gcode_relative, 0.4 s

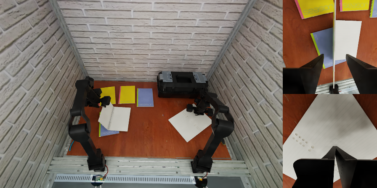R 361 -387 40, 2 0 -100, -23 -97 0, 0. L 339 332 170, 6 -21 -98, -6 -98 20, 48. Camera -122 52 890, 63 0 -78, 1 -100 1

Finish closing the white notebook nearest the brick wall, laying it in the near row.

T2 G91 G1 X0.0 Y-1.9 Z-8.3 A0.0 B0.0 C0.0 S47.7
